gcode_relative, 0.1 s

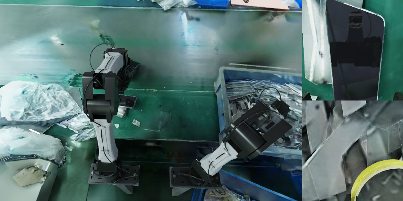R 245 -426 31, 35 -6 -94, -20 -98 -1, 7. L 363 177 78, -10 5 -99, 97 -20 -11, 91. Camera -132 13 835, 52 2 -85, 4 -100 0

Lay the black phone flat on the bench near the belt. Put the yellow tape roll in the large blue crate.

T1 G91 G1 X0.0 Y0.0 Z0.0 A0.0 B0.0 C0.0 S0.0
T2 G91 G1 X0.1 Y0.1 Z-2.9 A-0.1 B-0.1 C0.0 S92.2
